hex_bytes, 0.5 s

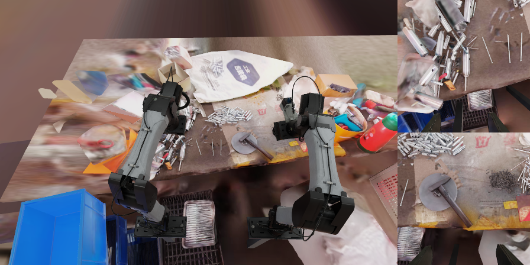R 312 712 473, -10 87 49, 99 1 17, 65. L -111 694 471, 2 95 30, 99 1 -10, 49. Camera 946, -2 83 55, 100 3 0

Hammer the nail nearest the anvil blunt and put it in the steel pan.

7B776BBD0A869904846FD8EAD21C677F4518833AFD
